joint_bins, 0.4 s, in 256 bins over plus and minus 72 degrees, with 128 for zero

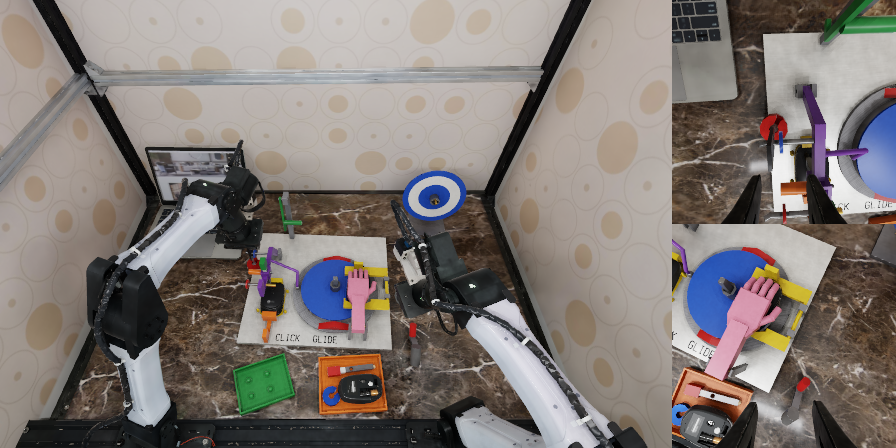R joints 22 61 61 -59 1 -1, 242 -211 201, 46 19 -87, 37 -93 0, 42. L joints -20 112 104 -67 -1 -15, 408 161 157, 24 -6 -97, -10 -99 4, 35. Camera -135 -54 879, 65 0 -76, -1 -100 0

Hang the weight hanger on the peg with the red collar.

128 128 128 128 128 128 114 128 128 129 128 128 128 93
